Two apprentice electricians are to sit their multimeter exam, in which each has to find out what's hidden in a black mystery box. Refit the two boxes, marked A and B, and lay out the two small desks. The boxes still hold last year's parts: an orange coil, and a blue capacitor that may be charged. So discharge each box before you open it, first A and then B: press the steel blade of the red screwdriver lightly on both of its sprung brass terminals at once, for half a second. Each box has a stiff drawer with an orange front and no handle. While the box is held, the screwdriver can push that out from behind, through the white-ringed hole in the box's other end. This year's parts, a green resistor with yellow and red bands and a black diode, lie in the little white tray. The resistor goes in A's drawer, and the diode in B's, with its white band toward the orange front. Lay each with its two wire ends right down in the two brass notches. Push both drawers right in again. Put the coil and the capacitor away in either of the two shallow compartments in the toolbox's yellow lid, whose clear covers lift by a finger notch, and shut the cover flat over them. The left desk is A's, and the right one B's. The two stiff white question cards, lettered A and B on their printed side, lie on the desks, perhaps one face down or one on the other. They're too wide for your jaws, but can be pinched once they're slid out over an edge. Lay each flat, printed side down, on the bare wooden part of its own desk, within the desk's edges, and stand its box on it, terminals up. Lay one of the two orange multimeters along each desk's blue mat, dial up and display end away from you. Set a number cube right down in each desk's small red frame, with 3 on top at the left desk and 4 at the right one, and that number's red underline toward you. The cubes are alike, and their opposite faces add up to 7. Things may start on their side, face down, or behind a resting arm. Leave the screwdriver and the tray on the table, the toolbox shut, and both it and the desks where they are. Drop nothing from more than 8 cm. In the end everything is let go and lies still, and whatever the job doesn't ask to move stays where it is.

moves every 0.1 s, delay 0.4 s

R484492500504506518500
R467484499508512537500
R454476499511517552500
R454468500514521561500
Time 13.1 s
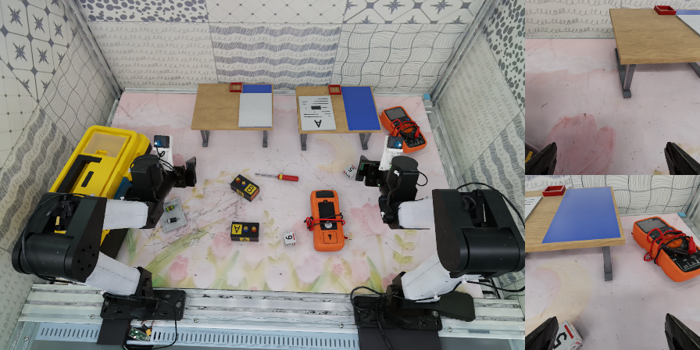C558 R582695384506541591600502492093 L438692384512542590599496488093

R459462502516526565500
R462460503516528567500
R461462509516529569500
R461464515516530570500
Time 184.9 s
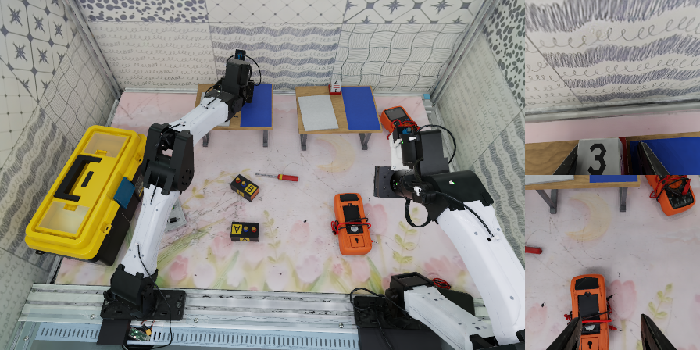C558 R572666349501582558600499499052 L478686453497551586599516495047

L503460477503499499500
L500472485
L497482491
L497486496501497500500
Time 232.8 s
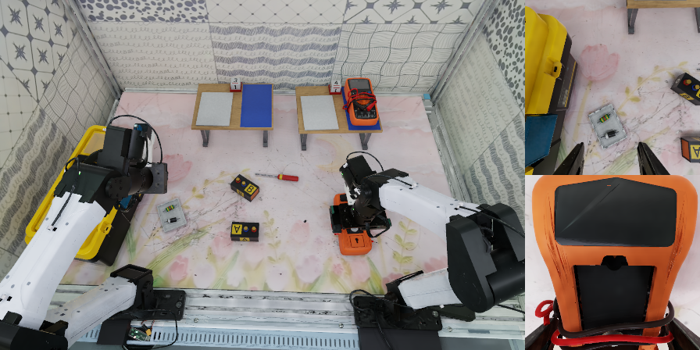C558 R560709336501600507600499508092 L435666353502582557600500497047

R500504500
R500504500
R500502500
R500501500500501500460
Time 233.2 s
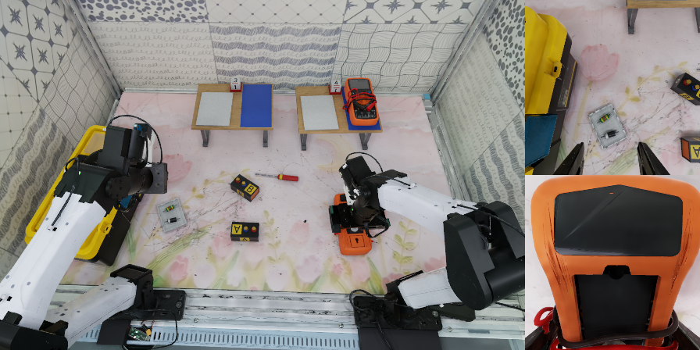C558 R559710337500600508600499508092 L435666353502582557600500497047

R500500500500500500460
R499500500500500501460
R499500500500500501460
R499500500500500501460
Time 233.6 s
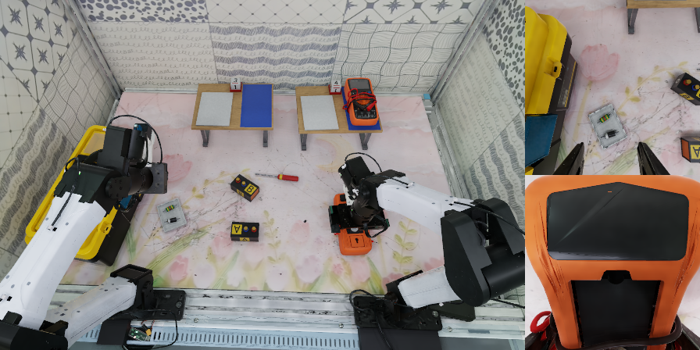C558 R560711337501600507600498507077 L435666353502582557600500497047

hold
hold
hold
hold
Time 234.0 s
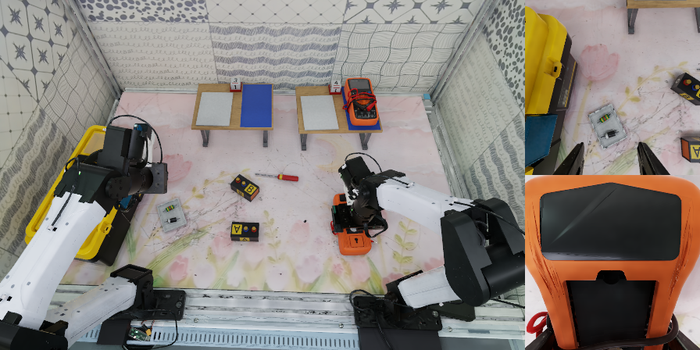C558 R560711337501600507600499507078 L435666353502582557600500497047

R496482503502497502490 L528491509501500481540
R494464505503494504490 L556481519501500461540
R481449521513480514490 L578471528503500445526
R470436540525466523490 L590462533505499436506
R462434554537456526490 L588460531505499436500
R456434558543449525490 L582460529505499438500
R452433559550447522490 L572466525503500445500
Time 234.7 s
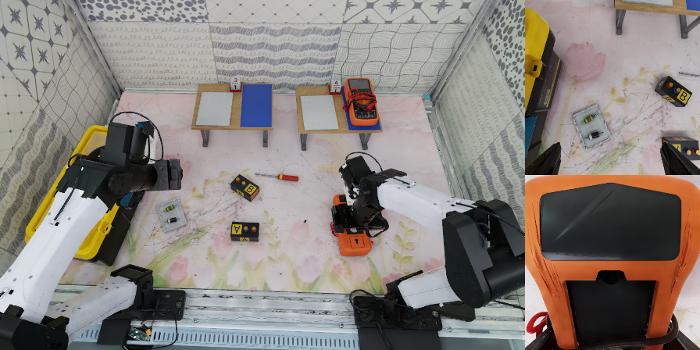C558 R558705337493599509599505514078 L448663357526579556595469499090

R450428562556446520490 L565465524503500449500
R450422564563447518490 L557462523505500453500
R450417564567449517490 L552460522505499456500
R451415562571451514490 L547460520506499458500
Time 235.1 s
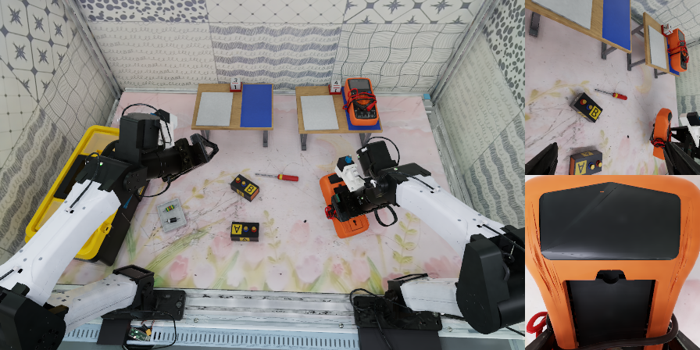C558 R551695347468591525585517550078 L469658363558557558569428502091

R452415559573453511490 L545460518506499460500
R452412556577455509490 L537462515507499464500
R453407554580457508490 L531464513507498468500
R454403552584460507490 L517468509507498476500
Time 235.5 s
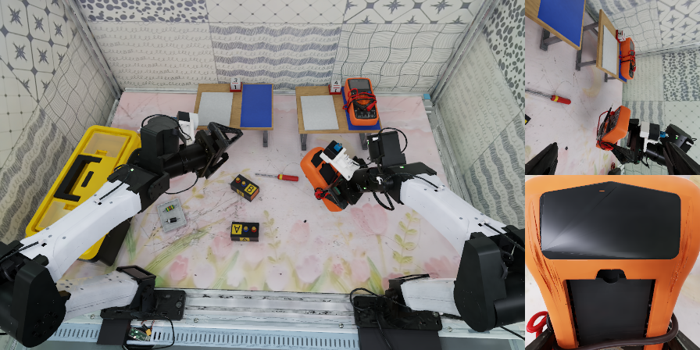C558 R541685362441569541553495585078 L485654369575531559536407504091

R456401548586462506490 L507473505506498484500
R459402541585466505490 L500479502505499490500
R462404535584469504490 L499486501504499494500
R467412526576474504490 L500492500502500496500
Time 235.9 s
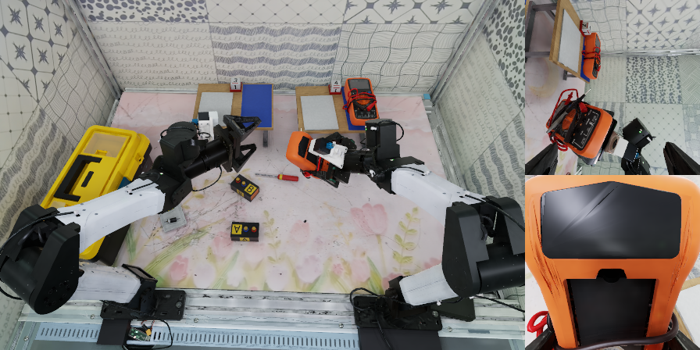C558 R530675377421543544520450584078 L497649373580509559508400504091

R471420518569477503490 L500495500502500498500
R479435506552484503490 L500498500
R486447498537489503490
R491457494526493503490
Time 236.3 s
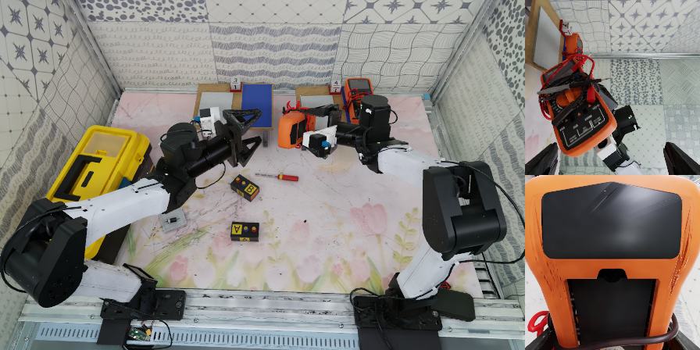C558 R520659394408514537501407536078 L497644373580501560501400501091

R492461495520495503490 L500502500
R493463498518497503490 L500502500
R493464499517498503490 L500502500
R494466499515498503490 L500502500
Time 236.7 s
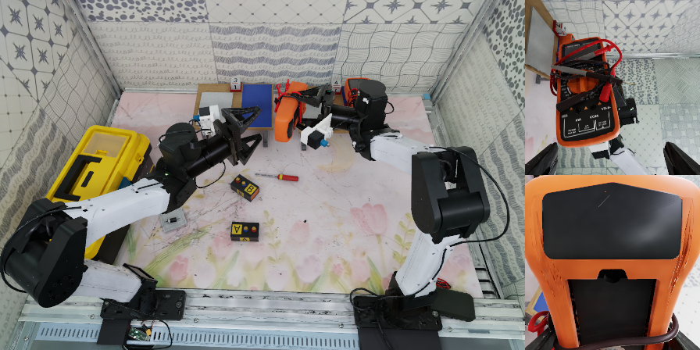C558 R518654395405507531498401514078 L497644373580499560500400499091

R497474499512499502490 L500502500
R500484499507500501490
R501491500503501501490 L500502500
R501494500 L500502500
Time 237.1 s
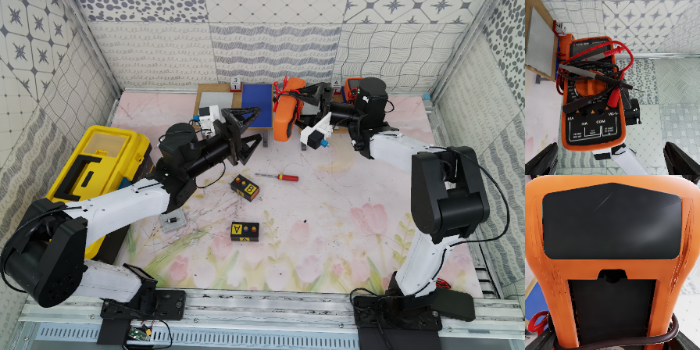C558 R516649395404503528499400505078 L497644373580499560500400499091

R501494500
R501496500
R501496500
R501496500
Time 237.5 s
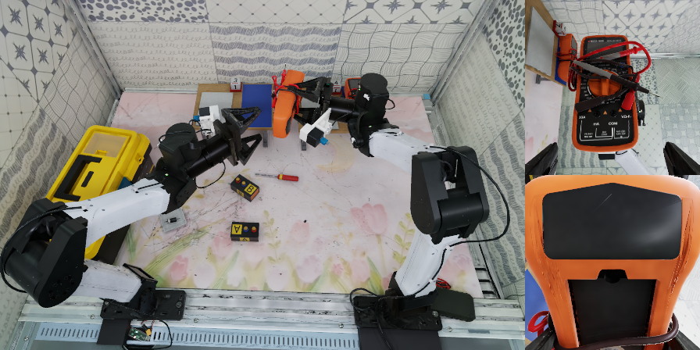C558 R516646395404500528499400499078 L497644373580499560500400499091

R501498500
hold
hold
R501502501
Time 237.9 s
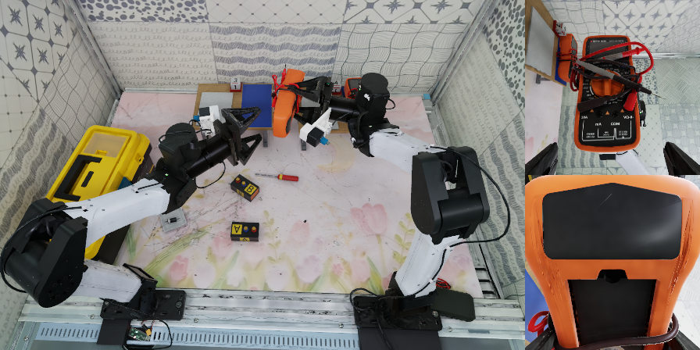C558 R516644395404500528500400498078 L497644373580499560500400499091

R501502501
R501502501
R500502501
R500502501
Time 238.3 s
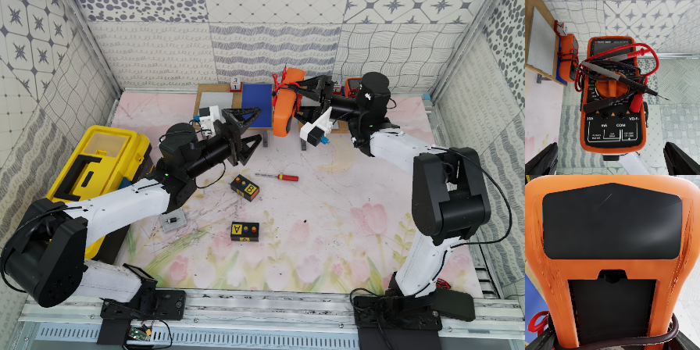C558 R516644395404500528500400498078 L497644373580500560500400500091

R500502501
R500502500
R500502500 L507498503500495499500
R500502500 L514496506501491499500
R500502500 L519493509502489499500
R500502500 L518486513504488498500
R500502500 L513478518505489497500
L510475518506492496500
R498502498 L511476516506496496500
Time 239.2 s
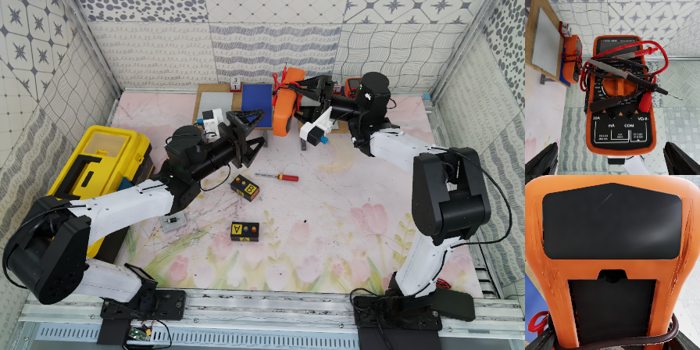C558 R516644395404500528500400498078 L503648373577504564503400503091

R498502497 L513479513505499496500
R497502496 L516480512505501496500
R497501496 L518481511504502496500
R496501495501497499490 L520482510504503497500
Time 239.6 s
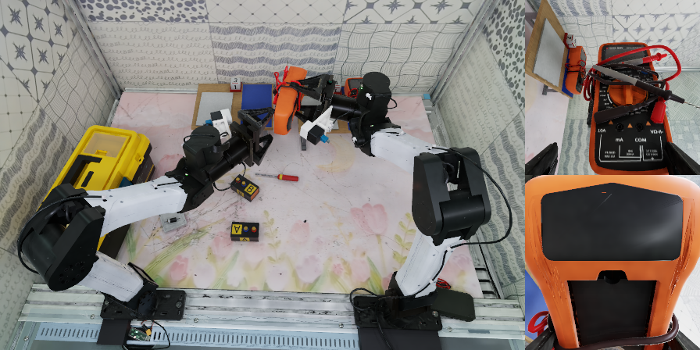C558 R517644396405500530500400499078 L505647378571504571503400502091

R494501493502496499490 L521484509504503497500
R493501492502496499490 L523485509504504497500
R491500491502495500490 L526487509504505497500
R492499491502495500490 L522489503503506498500
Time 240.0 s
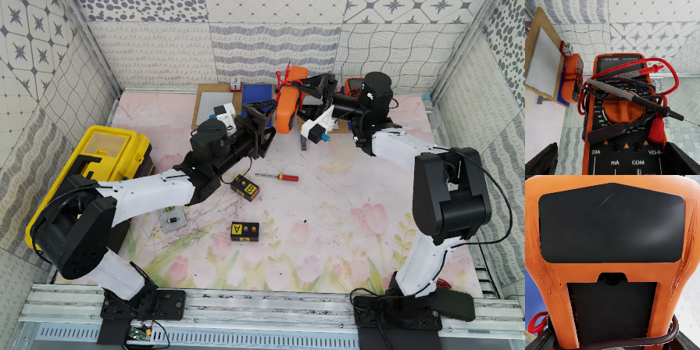C558 R518644397405500532500400500078 L507647383568503573502400501091

R498499497 L513489500503504498500
R504499502 L507489498503503498500
R505499504 L506489499503502498500
R504499504 L506489499503502498500
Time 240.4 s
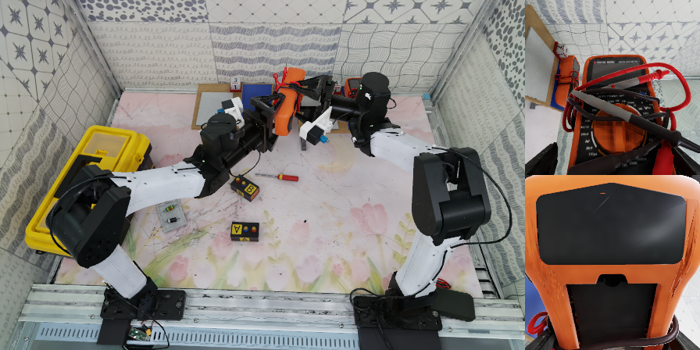C558 R515645395404500528499400500078 L512646386569501572501400500091

R503499503 L506489499503502498500
R503499503 L505489499502502498460
R503500503 L504490499502502498460
R502501503 L502498499500501500460
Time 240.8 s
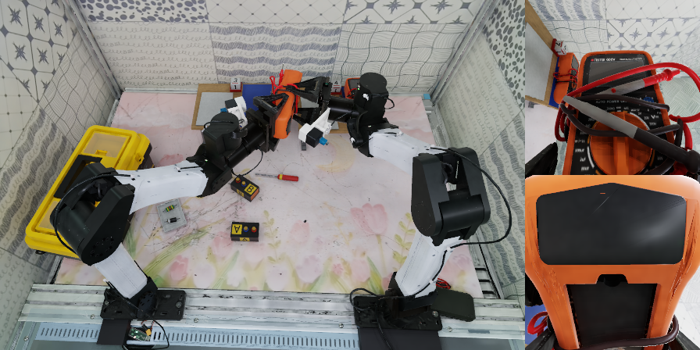C558 R515645394404500527500400499078 L513646386570501572501400500091

R502501503 L502498499500501500460
R502501503 L501498499500501500460
R501501502 L501498499
R501501502 L501498498
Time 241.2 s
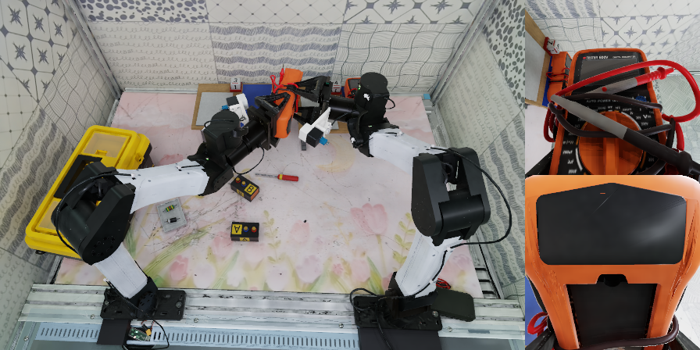C558 R515644394404500527500400498078 L514644386570498571500400498078

R501502502 L501498498
R501502501 L501498498
R501502501 L501499499
R501502501 L500499499
L500499498
L501499498
hold
R500502501
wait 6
R500501501499501500516
R500501501499501500516
R500501501499501500514
L498494501
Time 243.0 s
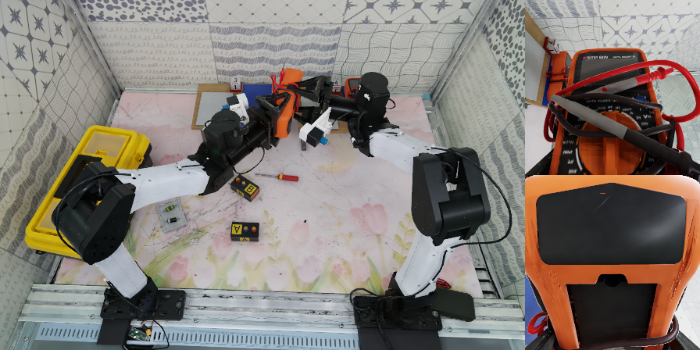C558 R515644394404500527500400498078 L514644387571499571500400498078

L497493502502499498490
L497493501502499498490
R511502497 L497494501
R524502495 L497494501
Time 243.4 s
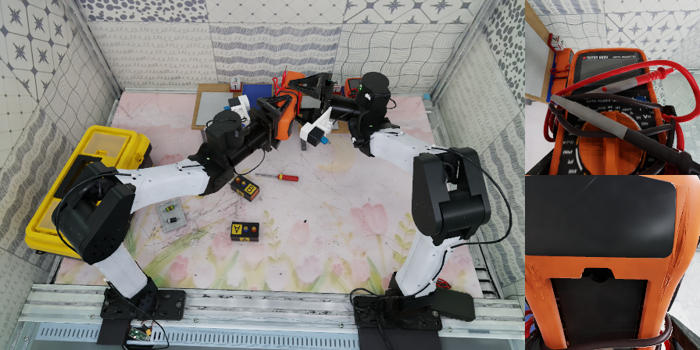C558 R517644395404499528500400497092 L515645386572501569502400500078

R535502492 L497494501
R538502487 L496493503502498498490
R534502481497497500500 L485489507502495508490
R530505477495495500500 L476483510503494518490
R528513471476502503500 L470476510504494527490
R528519467459510507500 L467462511508494530490
R527524463445517512500 L466456509510495533490
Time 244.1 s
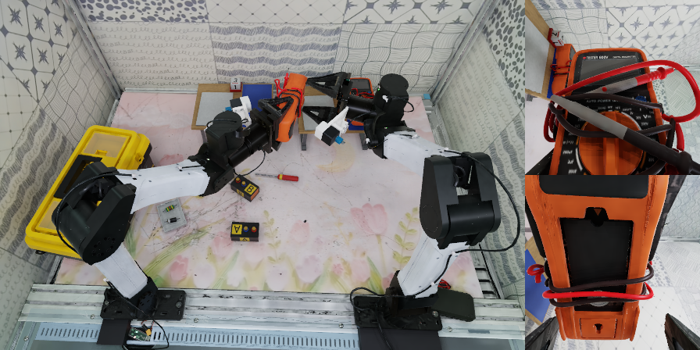C558 R529642395406498535500400495092 L515647385573503568504400501078

R526526466438523514500 L466463506508496536490
R528533471434528516500 L463473505506495541490
R529540473431532517500 L460481505504494545490
R530547472430535518500 L456484504503494549490
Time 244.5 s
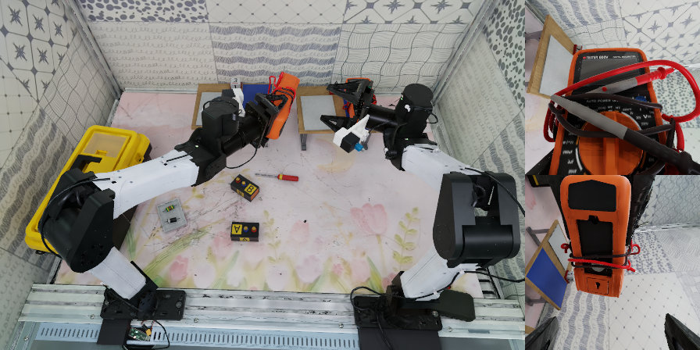C558 R539643385410502543506401515092 L508642387568521571530405499078

R531551470429538519500 L455484505503494551490
R533555467431542519500 L453490510502493555490
R534557464432545519500 L451501514500492559490
R536555461437549518500 L454525526498491561490
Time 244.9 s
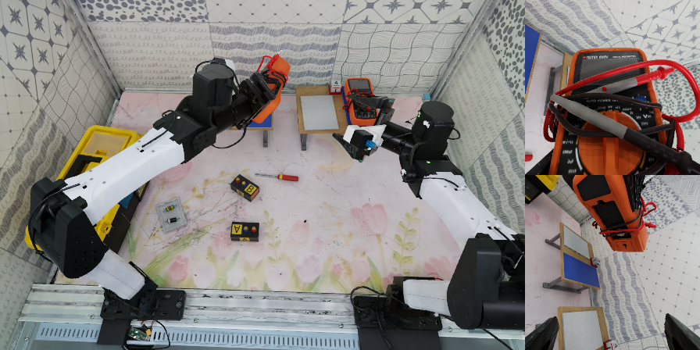C558 R547643376425515565532422554092 L500632388555539574563422493078

R536550459441552516500 L455541537498490562490
R537546456448555513500 L472560545498492547490
R539545454453558510500 L487568549498494532490
R536541456461553506500 L498566552500495518490
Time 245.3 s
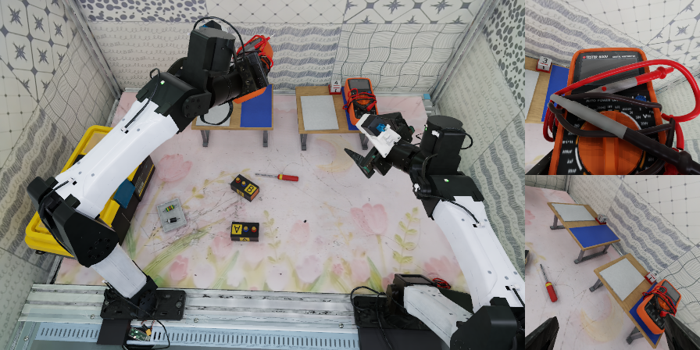C558 R558652367452543577571466562092 L491624394530552580591459492078

R533536460468547503500 L506560556503495510490
R524526470478532501500 L509553555506496505490
R514519480485519500500 L509550553506496503490
R506514487490510501500 L503540543507496502490
